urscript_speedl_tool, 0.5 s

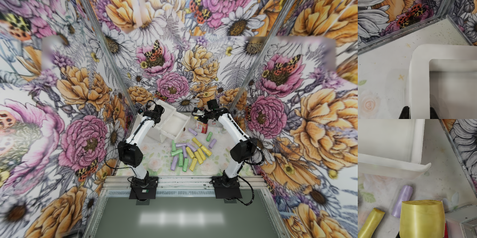R 172 639 554, -46 77 44, 40 -26 88, 25. L -257 639 515, -59 68 44, 50 -12 86, 17. Camera 901, 1 76 65, 100 -1 0

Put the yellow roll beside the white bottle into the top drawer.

speedl(in_tool([0.227, -0.077, 0.119, -0.23, 0.05, -0.07]), a=5) # right
rq_move(227) # right
speedl(in_tool([0.000, 0.000, 0.000, 0.00, 0.00, 0.00]), a=5) # left
rq_move(247) # left
